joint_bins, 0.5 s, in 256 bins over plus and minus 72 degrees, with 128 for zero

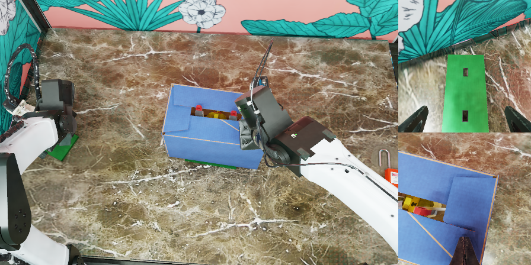R joints 40 91 72 -40 16 27, 337 -89 171, 55 10 -83, 14 -99 -2, 0. L joints 8 99 54 -21 -36 -52, 347 451 73, 25 62 -74, 93 -38 0, 96. Camera -3 3 873, 41 5 -91, 6 -100 -2

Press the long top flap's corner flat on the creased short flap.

131 123 131 118 130 131 0 128 128 128 128 128 128 255
